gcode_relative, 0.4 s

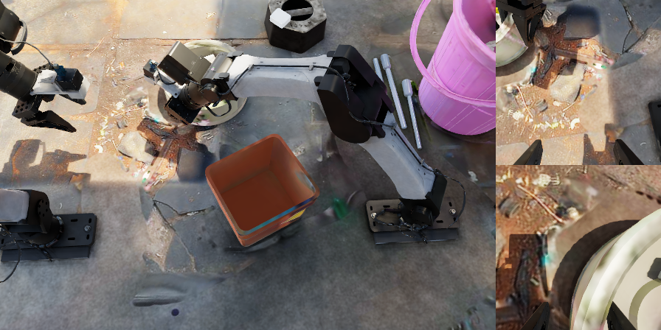R 287 122 47, 30 48 -83, 86 -51 1, 51. L 194 303 173, -9 -50 -86, -99 17 0, 63. Camera -200 -17 781, 40 -3 -92, -5 -100 1

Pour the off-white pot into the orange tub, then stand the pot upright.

T1 G91 G1 X1.3 Y-0.9 Z0.0 A0.1 B0.0 C-0.2 S0.0
T2 G91 G1 X0.0 Y0.0 Z0.0 A0.0 B0.0 C0.0 S61.9
